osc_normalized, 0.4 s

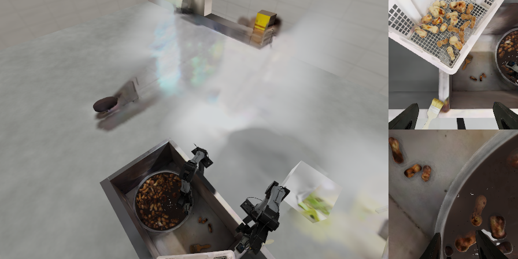R 325 -94 -206, 7 25 -97, 82 -56 -9, 44. L 275 345 312, 49 -1 -87, 1 -100 2, 92. Camera 532 257 1447, -37 -47 -80, -78 62 0

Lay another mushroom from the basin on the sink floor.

[0.198, -0.409, -0.120, 0.066, -0.098, 0.311, 0.04, 0.000, 0.000, 0.000, 0.000, 0.000, 0.000, -1.00]
